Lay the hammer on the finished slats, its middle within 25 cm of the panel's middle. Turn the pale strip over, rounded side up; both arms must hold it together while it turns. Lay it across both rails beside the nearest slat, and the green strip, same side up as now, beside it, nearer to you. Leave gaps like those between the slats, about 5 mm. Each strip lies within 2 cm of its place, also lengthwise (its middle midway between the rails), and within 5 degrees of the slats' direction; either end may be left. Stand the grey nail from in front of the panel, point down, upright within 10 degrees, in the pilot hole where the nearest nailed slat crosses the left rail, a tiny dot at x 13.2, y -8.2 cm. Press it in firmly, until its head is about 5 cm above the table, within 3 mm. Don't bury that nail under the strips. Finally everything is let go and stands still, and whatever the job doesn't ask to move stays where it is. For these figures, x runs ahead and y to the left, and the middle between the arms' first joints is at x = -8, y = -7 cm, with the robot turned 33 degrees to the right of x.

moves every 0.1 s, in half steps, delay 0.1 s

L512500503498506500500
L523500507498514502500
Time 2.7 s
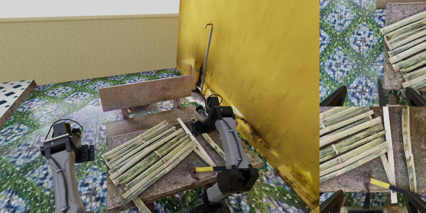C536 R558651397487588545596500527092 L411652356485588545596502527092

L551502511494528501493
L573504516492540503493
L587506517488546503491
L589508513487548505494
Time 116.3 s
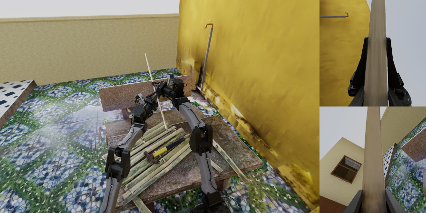C536 R489616471421489560520589541033 L496623455551457575482410460032

R441500510486492557490 L434498499492490553490
R443496502488494557490 L435494491494490554490
R444494496490492557490 L435492487498490554490
R445490488494494558490 L436490481500490554490
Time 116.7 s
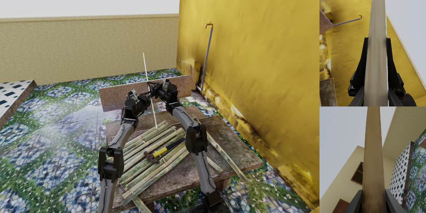C536 R481616472423472558494593536033 L487624456556476579508406466032

R447490484494494558490 L438488475502490555490
R450488479496494560490 L439488469502492557490
R453488473496494560490 L441486464504492557490
R457488467498494560490 L446488458504492557490
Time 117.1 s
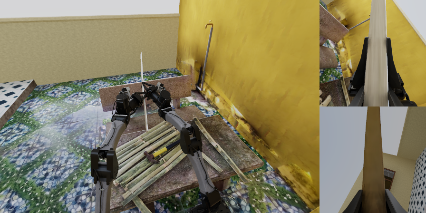C536 R472615469431454556468589533033 L477624453557493582534411469032

R460488462498494560490 L449486452506492557490
R466488456500496560490 L453484449506494557490
R471486453500498560490 L458482445508496557490
R477484449502498559490 L462482440508496557490
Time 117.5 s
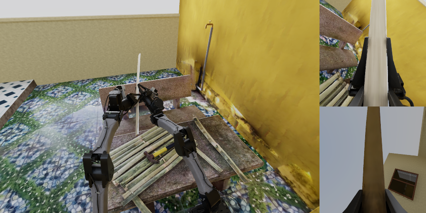C536 R465615463444438554444577530033 L468625447554510584558423473032

R480484446502498559490 L467480436510496557490
R488488442502498559490 L471482435508496557490
R494496445500498558490 L475488435506496557490
R498508447496498558490 L480498438504496557490
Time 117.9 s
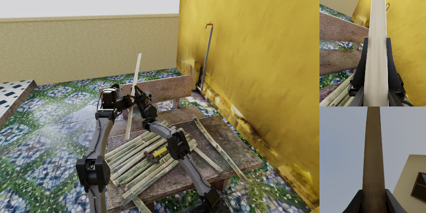C536 R461612454462423552424557530033 L461623438547523585578443472032

R501516452494498554490 L484502440502496553490
R501518468494500540490 L490504457502498538490
R508518477494500536490 L500504464500498534490
R512520483493500531490 L505506472501500530490
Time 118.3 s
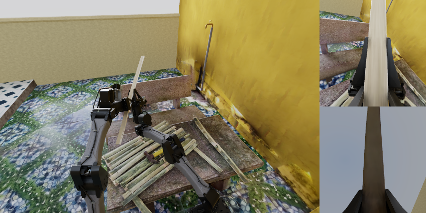C536 R461611445482416551412537529033 L459623429539534586589464473032

R510522485493500529490 L505506474501500528490
R503518492494500519490 L502504480500498520490
R501516494494500517490 L502502482500498516490
R500516496492500515490 L502502484501498514490
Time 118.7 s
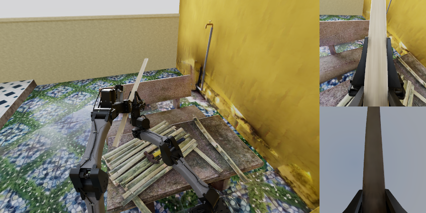C536 R463613442494414551408525530033 L459624426535539585593476472032

R503518494492500517490 L502502482498498516490
R500518496493498513490 L502502484499498514490
R500516498493500513490 L502502484499498512490
R500514498493500513490 L504500484501500512490
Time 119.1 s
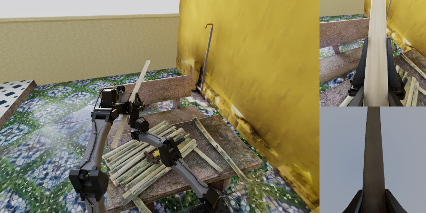C536 R464614440500415552406518530033 L460625424533542585595483472032

R498514502493500509490 L501500488499500508490
R496512504493498505490 L501500492
R493512507494498503490 L502498496
R493510509494498501490 L502498496
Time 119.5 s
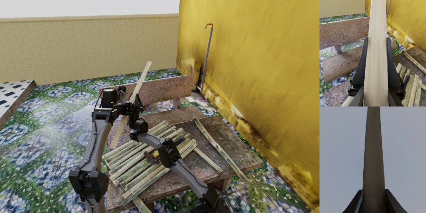C536 R465614439504415552406514530033 L460625423531543585595487472032

R493510509494498501490 L502496496
R493510509494498501490 L500496496
R493510509494498501490 L500496496
R493510509494498501490 L500496496
R493510509494498501490 L500496496
R493510509494498501490 L502496496
R493508509 L500496496
R493506507 L502496498
R493504507 L502494498
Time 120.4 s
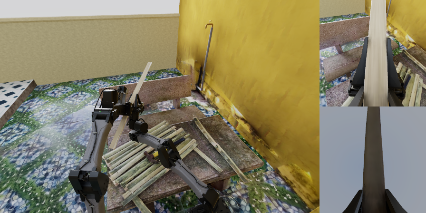C536 R465615439505415553406513530033 L460625422530544584595488472032

R493504507 L502494498
R493504507 L502492498
R493504507 L502492498
R491504507 L502494498
R493504507 L502494498
R493502507 L502494498
R493504509 L502494498
R493504509 L504494498
R493504507496498498533 L504492498
R493504507496498498533 L502494498
R491504507496500496527 L502492498
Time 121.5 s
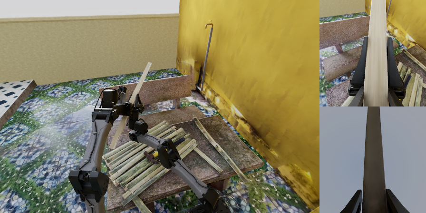C536 R465615439507416554405510529050 L460626422530546584595488472032

R487502507497502490500 L504482504506498497490
R485502508497504488500 L503478506510498497490
R483502508497506486500 L503474508512498497490
R483502508497506486500 L503474508512498497490
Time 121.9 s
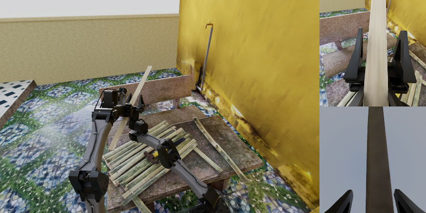C536 R467615439509416554404507527064 L460628421530548582595487472032

R485510512497506486500 L501474508512498497490
R484520516496506485500 L501474508512498497490
R487538525493508487500 L501474508512498497490
R488554533489510487500 L501474508512498497490
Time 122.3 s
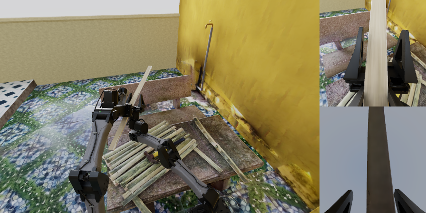C536 R467614438510416553404506527064 L460628421530548582595487472032

R495560550488514479500 L501474508512498497490
R501562566485518468500 L501474508512498497490
R515552586483524454500 L501474508512498497490
R533528592484528444500 L499474506510498497490
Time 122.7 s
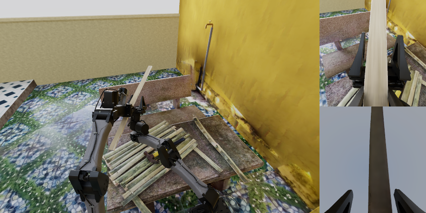C536 R468622443509418557405510529064 L460628421531548582595487472032

R553486574490526441500 L499476506510498499490
R561444551498524441500 L500478504508498499490
R559438534499522438500 L500478504508498499490
R551458532497520435500 L498478504508498499490
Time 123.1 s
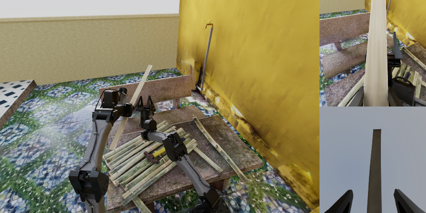C536 R480628457500423564413532539064 L460628421531547583595487472032

R545496535489518430500 L497478506508498499490
R544518539485516428500 L497478506508498499490
R523518527486512440500 L498478504508498499490
R526516517488510442500 L497478506508498499490
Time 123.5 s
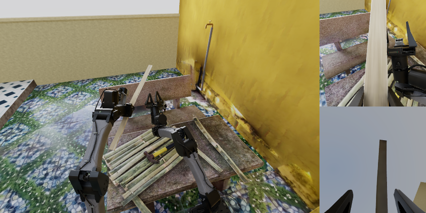C536 R492628464490429570427553543064 L460628421531547583595487472032

R533516508488510442500 L497478506508498499490
R526512503489508449500 L498478504508498499490
R538514500489508449500 L497478506508498499490
R550524499488508446500 L498478504508498499490
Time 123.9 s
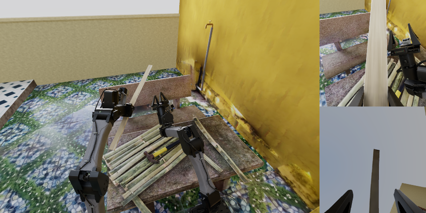C536 R500632466481437575439568541064 L460628421531547583595487472032

R541528496487506448500 L498478504508498499490
R545532493487506448500 L498476504508498499490
R544538485488504446500 L497478506508498499490
R538540482487504448500 L497478506508498499490
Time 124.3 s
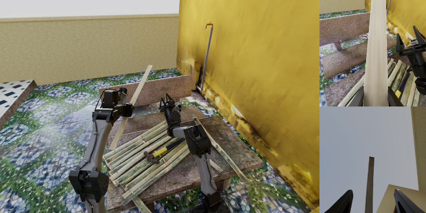C536 R510637467475447581453580538064 L460628421531547583595487472032

R545542479485502450500 L498478504508498499490
R545546473485502450500 L498478504508498499490
R543550470485500450500 L498478504508498499490
R544552466485498450500 L498478504508498499490
